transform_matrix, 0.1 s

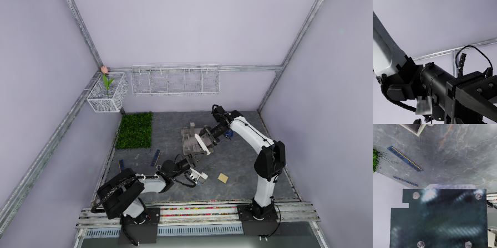R 318 -25 196, -19 71 -68, -79 -52 -32, 69. L 224 -26 249, 41 -88 24, 39 -6 -92, 25. Camera -110 73 889, 63 -2 -77, -3 -100 0
right matrix: 0.577 -0.795 -0.187 0.318 -0.482 -0.516 0.708 -0.025 -0.660 -0.318 -0.681 0.196; gripper: 0.069
left matrix: -0.823 0.393 0.411 0.224 -0.470 -0.065 -0.880 -0.026 -0.319 -0.917 0.238 0.249; gripper: 0.025

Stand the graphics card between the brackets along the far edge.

right matrix: 0.578 -0.795 -0.187 0.318 -0.481 -0.516 0.709 -0.025 -0.660 -0.320 -0.680 0.196; gripper: 0.027
left matrix: -0.810 0.403 0.427 0.233 -0.493 -0.072 -0.867 -0.033 -0.318 -0.913 0.257 0.257
